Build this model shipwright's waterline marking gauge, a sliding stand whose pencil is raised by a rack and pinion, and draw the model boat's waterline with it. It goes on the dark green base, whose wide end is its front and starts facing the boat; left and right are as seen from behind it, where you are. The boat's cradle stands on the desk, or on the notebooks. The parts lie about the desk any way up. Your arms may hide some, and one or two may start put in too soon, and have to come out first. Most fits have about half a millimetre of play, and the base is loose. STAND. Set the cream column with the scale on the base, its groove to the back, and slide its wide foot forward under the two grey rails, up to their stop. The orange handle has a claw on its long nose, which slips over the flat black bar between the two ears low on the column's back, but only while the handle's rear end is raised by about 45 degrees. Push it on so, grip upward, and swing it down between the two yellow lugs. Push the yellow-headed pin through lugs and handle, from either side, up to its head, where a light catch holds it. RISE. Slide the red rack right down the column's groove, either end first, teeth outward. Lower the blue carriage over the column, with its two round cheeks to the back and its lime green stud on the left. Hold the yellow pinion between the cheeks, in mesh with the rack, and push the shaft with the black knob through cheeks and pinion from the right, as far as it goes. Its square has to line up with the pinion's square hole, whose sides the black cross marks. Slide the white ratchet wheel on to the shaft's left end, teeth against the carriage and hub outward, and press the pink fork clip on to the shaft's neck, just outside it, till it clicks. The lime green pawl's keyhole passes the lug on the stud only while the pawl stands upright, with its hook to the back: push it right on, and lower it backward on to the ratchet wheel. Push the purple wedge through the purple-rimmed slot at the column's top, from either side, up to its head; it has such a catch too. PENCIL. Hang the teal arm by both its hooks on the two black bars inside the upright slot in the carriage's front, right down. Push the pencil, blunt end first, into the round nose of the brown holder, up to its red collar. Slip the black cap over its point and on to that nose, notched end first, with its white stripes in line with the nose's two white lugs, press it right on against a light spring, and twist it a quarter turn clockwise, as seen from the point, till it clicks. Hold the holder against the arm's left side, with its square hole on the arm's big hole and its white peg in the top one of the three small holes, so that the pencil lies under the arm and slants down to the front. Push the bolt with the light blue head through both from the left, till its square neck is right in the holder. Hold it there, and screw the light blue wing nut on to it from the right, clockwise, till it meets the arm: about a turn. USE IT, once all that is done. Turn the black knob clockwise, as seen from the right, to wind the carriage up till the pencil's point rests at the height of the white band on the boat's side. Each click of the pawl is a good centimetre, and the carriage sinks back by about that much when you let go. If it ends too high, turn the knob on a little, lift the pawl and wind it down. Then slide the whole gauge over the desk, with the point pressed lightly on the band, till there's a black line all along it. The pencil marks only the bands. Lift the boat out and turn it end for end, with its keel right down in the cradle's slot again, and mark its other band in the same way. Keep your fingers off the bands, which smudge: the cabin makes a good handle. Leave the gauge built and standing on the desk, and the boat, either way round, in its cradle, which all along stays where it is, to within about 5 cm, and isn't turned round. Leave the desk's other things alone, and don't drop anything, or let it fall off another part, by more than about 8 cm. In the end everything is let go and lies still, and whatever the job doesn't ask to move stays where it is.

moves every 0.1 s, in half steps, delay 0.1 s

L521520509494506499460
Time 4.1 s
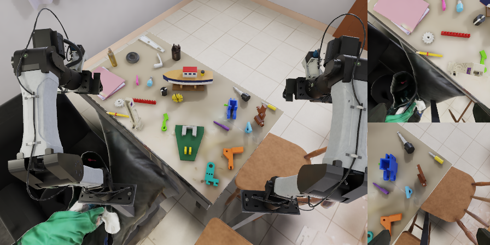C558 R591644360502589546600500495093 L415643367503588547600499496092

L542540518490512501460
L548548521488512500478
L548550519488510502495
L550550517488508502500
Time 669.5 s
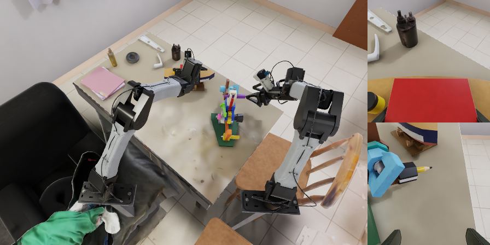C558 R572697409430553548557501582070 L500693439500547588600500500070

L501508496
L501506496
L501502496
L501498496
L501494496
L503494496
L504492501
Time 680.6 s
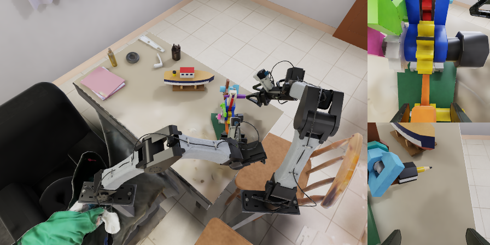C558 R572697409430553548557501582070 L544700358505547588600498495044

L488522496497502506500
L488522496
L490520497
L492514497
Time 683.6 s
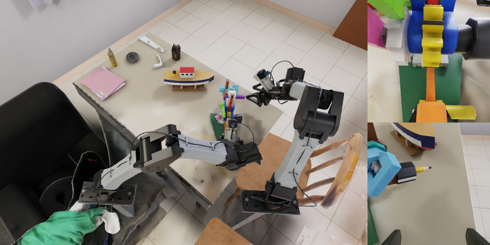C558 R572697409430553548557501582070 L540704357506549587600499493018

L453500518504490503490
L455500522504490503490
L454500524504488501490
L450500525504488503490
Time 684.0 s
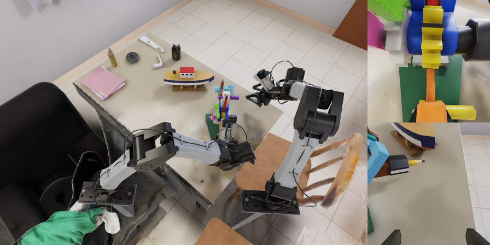C558 R572697409430553548557501582070 L535704357505550586600500494018

L458500525504488501490
L462500523506488501490
L465500521506488501490
L462500523506488501490
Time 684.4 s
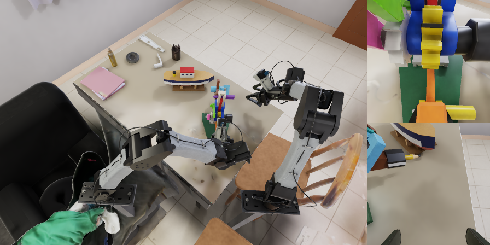C558 R572697409430553548557501582070 L532704358505550586600500495017

L460498525506488501490
L458500525506488501490
L460500525506488503490
L466500524506488503490
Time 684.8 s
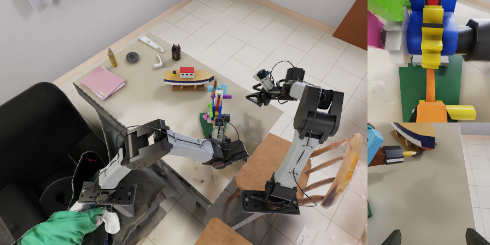C558 R572697409430553548557501582070 L529704358504550586600499496017

L473498522506488503490
L475498521506488503490
L477498521506488501490
L479498521506488501490
L477498521506488501490
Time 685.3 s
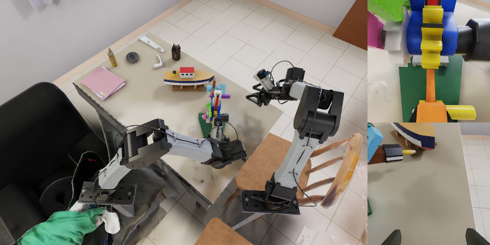C558 R572697409430553548557501582070 L528704358503550586600499496018

L481498520506490501490
L486498516506492501490
L490498511506496501490
L495498505
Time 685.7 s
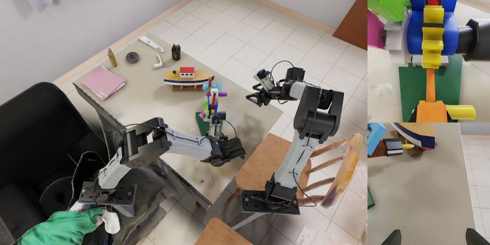C558 R572697409430553548557501582070 L526704361500550587600499501018

hold
hold
hold
hold
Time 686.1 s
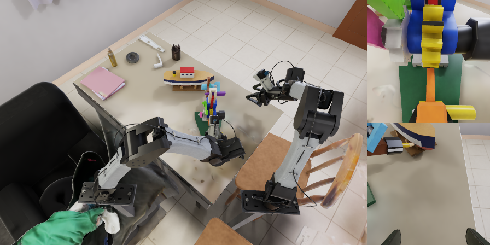C558 R572697409430553548557501582070 L525704361499549587600499501018

hold
hold
L502498498
L502498498
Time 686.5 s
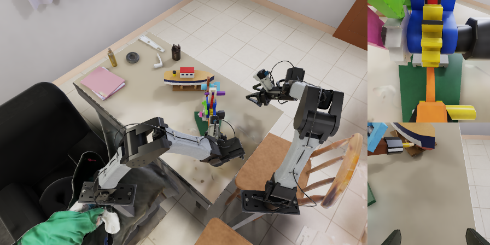C558 R572697409430553548557501582070 L525704361499549587600499501018

L502498498
L499498504
L497498510
L496498514
L496498518496500499490
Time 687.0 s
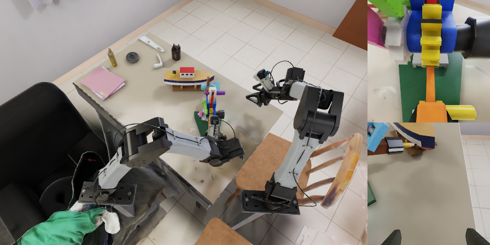C558 R572697409430553548557501582070 L525704362499548588600500501018

L493496521
L493496523
L491496521
L490496515
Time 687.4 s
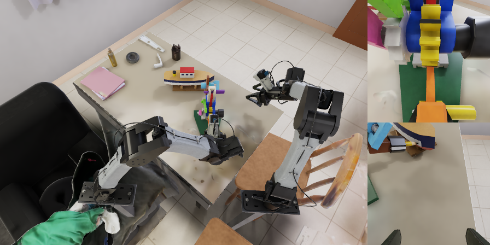C558 R572697409430553548557501582070 L524704364499548588600501501018

L488496511
L487496508
L481496507
L477496507
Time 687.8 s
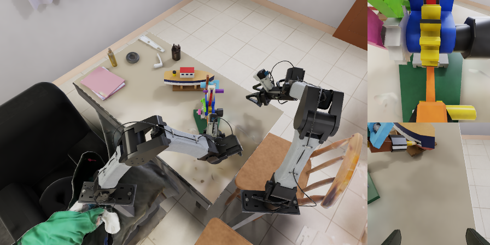C558 R572697409430553548557501582070 L523704364500548588600501500018

L475496507
L475496505
L475496505
L473496504
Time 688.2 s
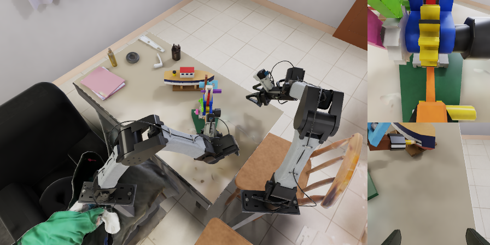C558 R572697409430553548557501582070 L521704364500548588600501500018

L473496504
L473496504
L473496504
L471496504
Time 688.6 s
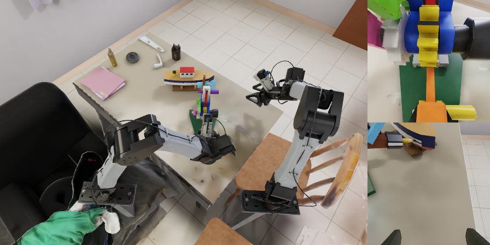C558 R572697409430553548557501582070 L518704363500548588600501499018

L469496506
L471496506
L471496506
L471496506
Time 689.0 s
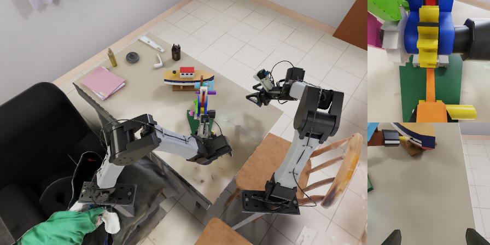C558 R572697409430553548557501582070 L515704363501548588600501499018

L469496508
L469496508
L469496508
L469496508
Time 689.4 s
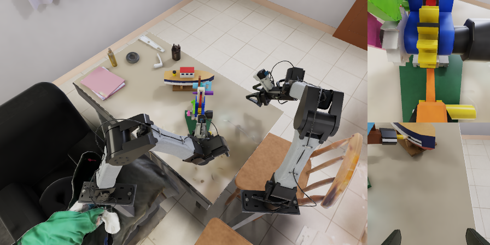C558 R572697409430553548557501582070 L512704362501549587600501498018

L469496508498494500490
L467496508498494500490
L466496509498494498490
L464496509498494498490
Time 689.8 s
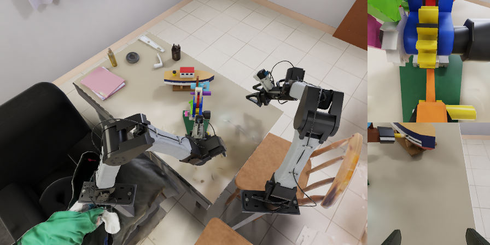C558 R572697409430553548557501582070 L509704362501549587600502498018

L466496509498494498490
L466496509498494498490
L466496509498494498490
L466496509498494498490
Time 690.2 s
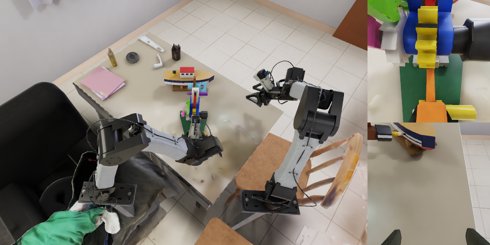C558 R572697409430553548557501582070 L506704362501549587600502498018

L466498509499494496490
L466496509499494496490
L465496507498494498490
L465496507498494498490
